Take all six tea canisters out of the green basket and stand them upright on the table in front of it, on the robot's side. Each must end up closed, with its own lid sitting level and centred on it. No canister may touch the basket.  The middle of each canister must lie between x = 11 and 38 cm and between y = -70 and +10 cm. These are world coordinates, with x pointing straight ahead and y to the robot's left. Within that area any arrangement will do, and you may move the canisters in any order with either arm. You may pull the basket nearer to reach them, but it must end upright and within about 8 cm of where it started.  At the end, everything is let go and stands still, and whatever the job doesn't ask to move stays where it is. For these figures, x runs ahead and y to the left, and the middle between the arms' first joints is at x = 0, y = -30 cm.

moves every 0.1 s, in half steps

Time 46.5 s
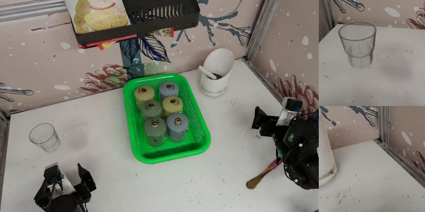C553 R595649356507519598599507492087 L428654302451527583587504550087

L515482509491510499500
L531464517482518499500
L556426535470534500500
L575408548457546501500
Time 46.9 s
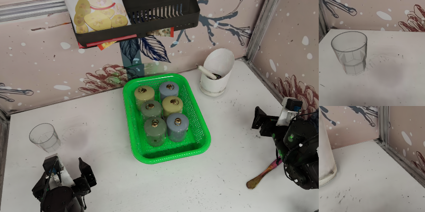C553 R595649356507519598599507492087 L431643306458530586590506543087

L598432551439556500500
L611474541426558499500
L626522535417560499500
L632542533416560501500
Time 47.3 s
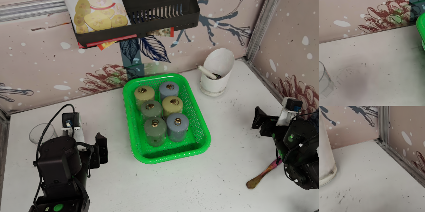C553 R595649356507519598599507492087 L447628319482550585598514513087

L634558534420560502500
L632558533426560501500
L627554533431558501500
L626548535433558501500
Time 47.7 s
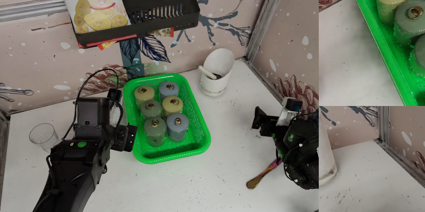C553 R595649356507519598599507492087 L468634331504576565597514479087

L621542533437556501500
L615540525442554501500
L591536504450546500500
L570532492456538499500
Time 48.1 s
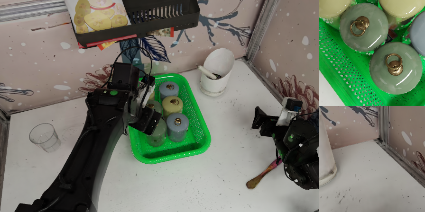C553 R595649356507519598599507492087 L485638341516589543588507453087

L539522475467524499500
L520514472478514499500
L511510469485508500500
L509506481489506500500
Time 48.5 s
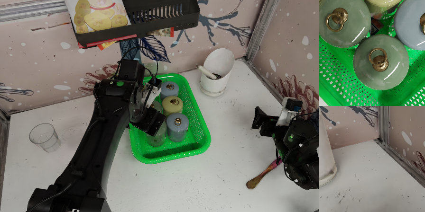C553 R595649356507519598599507492087 L487641339518593533585502448087

L511502489493506499500
L510500493495506498500
L509502496497504497500
L507506497
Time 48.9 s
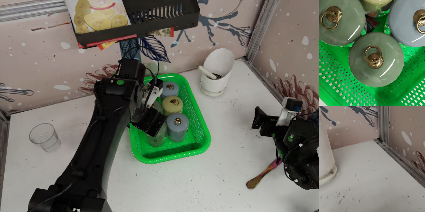C553 R595649356507519598599507492087 L488640338519593531584501446087

L504506498
L503504501
hold
L499498503
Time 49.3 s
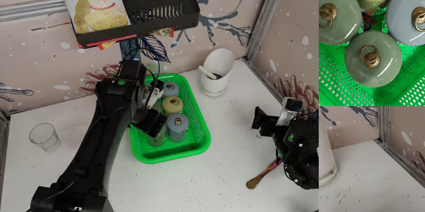C553 R595649356507519598599507492087 L489641338520593530584499446087

L499496503
L499496503
L499496503
L499496503
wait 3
L501510502
L503522503
L508550508
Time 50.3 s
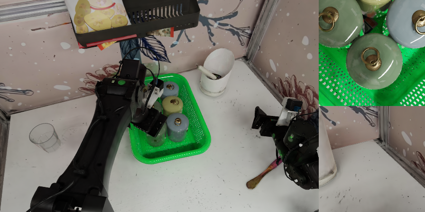C553 R595649356507519598599507492087 L489642339520593531584500445087

L511576511
L514596513
L516604522
L521600534
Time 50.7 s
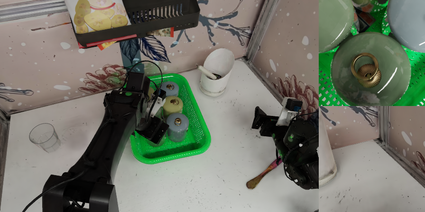C553 R595649356507519598599507492087 L491655340520594528583499444087

L527590547
L527564547
L522540541506496499500
L507518527505496502500
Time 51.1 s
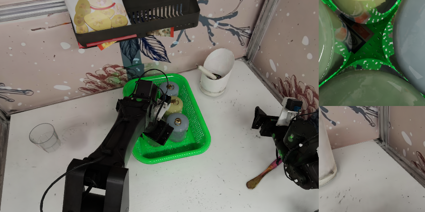C553 R595649356507519598599507492087 L495666345521594528582499443087

L500506515505496502500
L496502511503496501500
L497504508
L496504506
L496504506
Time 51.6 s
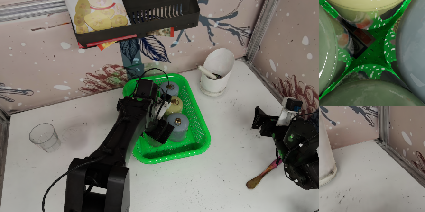C553 R595649356507519598599507492087 L495666346521593529583499444087

L495506504
L495506504
L497502503
L496502502
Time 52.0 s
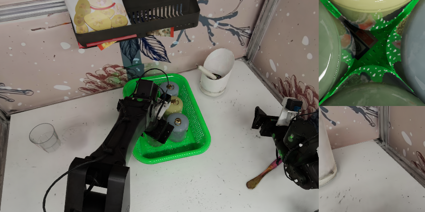C553 R595649356507519598599507492087 L495666347521593530583499445087

hold
hold
hold
hold
L499502498500500500476
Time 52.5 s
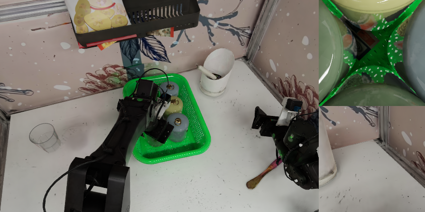C553 R595649356507519598599507492087 L495666347520593530583500445083

L501502497500500500476
L499502498500500500484
L499502498500500500484
L499502498498500501484
R483490496493498499500 L499478487
R467482494486494497500 L495456478
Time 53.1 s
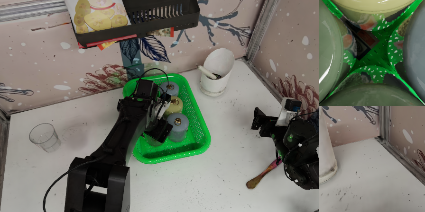C553 R595650356506520598600506493087 L495666347520593530583500445079

R435460491474490496500 L493406457
R418450487463490494500 L492356436
R402468479448490490500 L492306421
R403498467436492482500 L498264425512500497490
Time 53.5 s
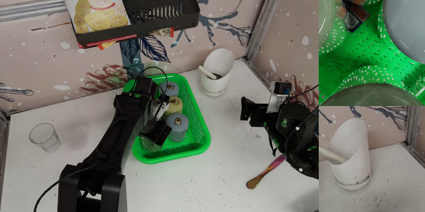C553 R578635356494526596600508504087 L493660339518596523584498446079

R405534460427492477500 L488258422517496495490
R409550454427492472500 L475274406515492496490
R409560454430492473500 L439342387507470497490
R409560454433492475500 L409400380504450498490
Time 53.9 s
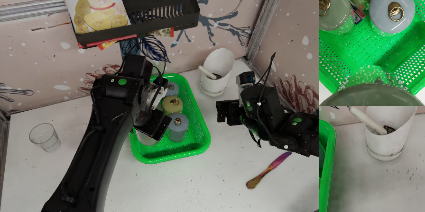C553 R554635352487557581599502515087 L490629326517594530587500451079

R407556455436492477500 L383448380502434499490
R402552455439490480500 L370468390504424500490
R400548454440488482500 L376488409509426501490
R399546452440488482500 L388504422515430500490
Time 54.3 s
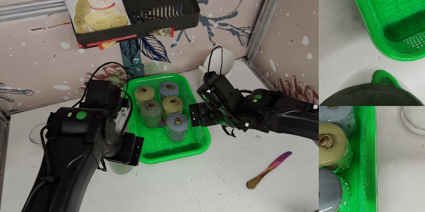C553 R534640348486578561597500523087 L470631306505596528599500485079

R413542455445488484500 L424552454519454498490
R428538455450490485500 L456594484520474500490
R453534457459492485500 L483612512522488499490
R467528464466494486500 L494608533524496501490
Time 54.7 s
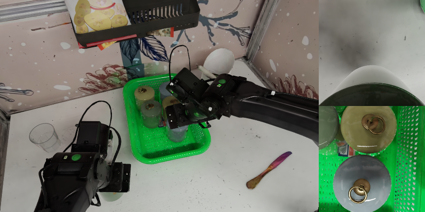C553 R519643344486589543596502529087 L463652296500597524600500499079

R489522470475496487500 L496568545530498498490
R504518479483500490500 L496544552530498500490
R511514485490502491500 L495510550526498500490
R511510489492502492500 L496490541522498499490
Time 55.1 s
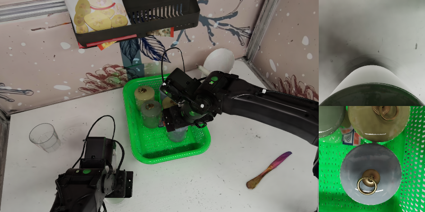C553 R518645342487592536595501530087 L463663297500596528600500500079

R506508493495502493500 L495478535519498498490
R505508496496500495500 L495476524515498500490
R503508497 L494478518513498499490
R503506497 L496480515511498500490
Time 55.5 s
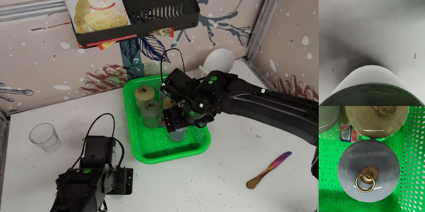C553 R518645341489593535595500530087 L463663300500595533600500500079

R502504499 L497480512509498501490
L498482510508498499490
L499484507506500499490
L499484507506500499490
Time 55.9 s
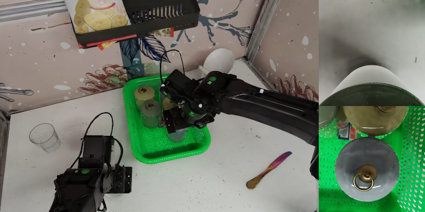C553 R519646341490594534595499530087 L463662301500594535600500501079

L500488504
L502492504
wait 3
R497510503 L501502502
R495520504 L501504502
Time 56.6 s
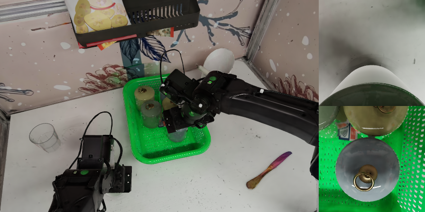C553 R518646341490593534595500530087 L462661301500593536600500501079

R491542508 L501512502
R489566511 L500520500
R491590515 L500530500
R492598521 L500540496
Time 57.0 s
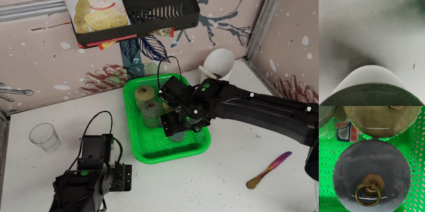C553 R517654342490594534595499530087 L462661303500592539600500501079

R487586536 L501546491
R484572548 L501548491494500501490
R486552549 L501546491494500501490
R488534542 L501542493494500501490
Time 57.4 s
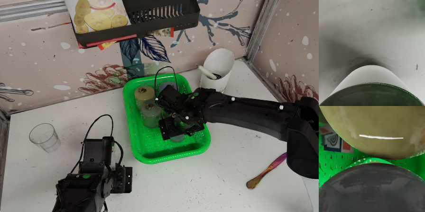C553 R516667347492594532596498529087 L463664302500592539600500501079

R488510529504498505500 L501534493494500501490
R489496520504498505500 L501530493494500501490
R495496513 L501528491491500499490
R498498510 L502530488491500499490
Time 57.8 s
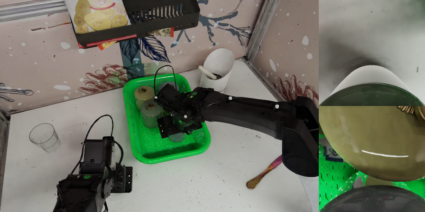C553 R514667349491594533596499530087 L463664303500592540600500501079

R499500509 L501530487491500499490
R499502509 L502524488492500501490
R499502507 L501514491
R501502506 L501506497
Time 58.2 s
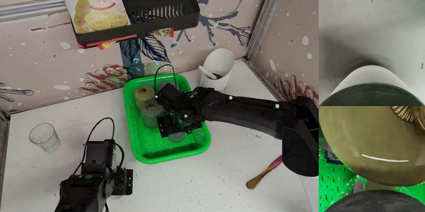C553 R514667350490594534595500530087 L463667302500593537600500501079

hold
hold
hold
hold
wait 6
